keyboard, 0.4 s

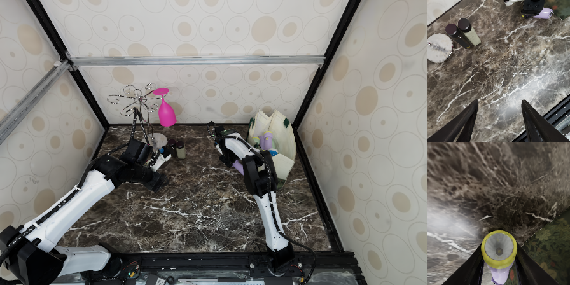R 111 853 580, 28 95 16, 71 -32 62, 44. L -203 679 388, 30 88 38, 78 0 -62, 71. Camera 878, 1 77 64, 100 -1 0

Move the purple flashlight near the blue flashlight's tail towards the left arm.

R> a14 r56 s7 x15 L> x1
